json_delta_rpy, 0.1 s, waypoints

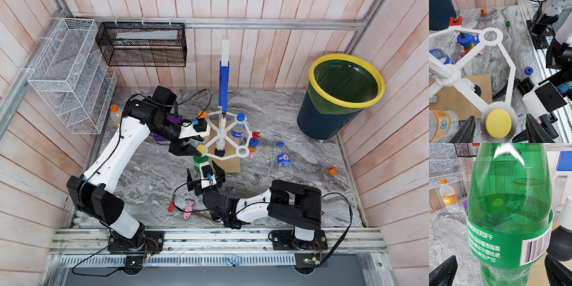R 233 62 140, 94 34 -10, 34 -94 -4, 91. L 249 64 276, -10 -74 -66, -99 13 1, 51. Camera -130 20 947, 50 -1 -86, -1 -100 1

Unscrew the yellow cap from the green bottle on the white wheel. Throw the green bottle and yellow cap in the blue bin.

{"right": {"position": {"x": 13.2, "y": 0.9, "z": 4.3}, "rotation": {"roll": 0.4, "pitch": -0.8, "yaw": -0.5}}, "left": {"position": {"x": 1.7, "y": -4.9, "z": -10.3}, "rotation": {"roll": 0.1, "pitch": 0.2, "yaw": 0.5}}}
